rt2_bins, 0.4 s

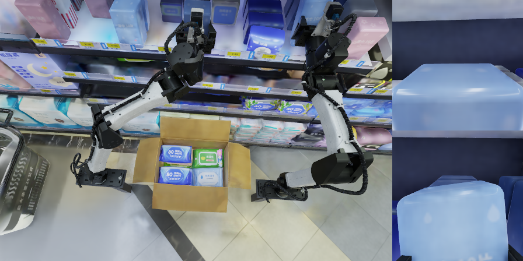R 481 -366 492, 99 -1 14, -1 -100 1, 72. L 419 8 500, 98 1 19, 1 -100 -2, 73. Camera -149 -21 966, 39 1 -92, 7 -100 2

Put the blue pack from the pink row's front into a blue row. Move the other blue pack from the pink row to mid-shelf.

0 131 128 119 128 131 128 87 128 128 128 127 127 128 89
